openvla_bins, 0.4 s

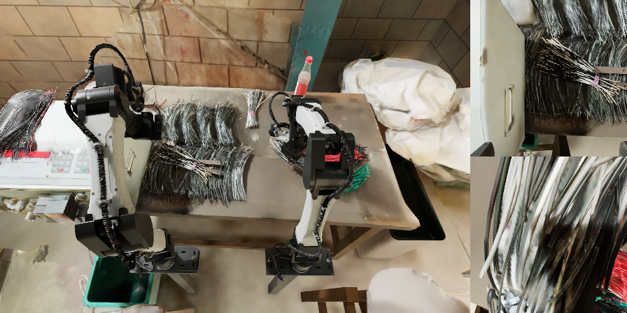R 221 3 941, 13 59 79, 67 -65 37, 50. L -259 -68 726, -1 12 99, 100 2 1, 94. Camera 877, 1 -56 -83

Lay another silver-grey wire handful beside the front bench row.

64 151 140 130 168 206 105 128 128 128 128 128 128 255
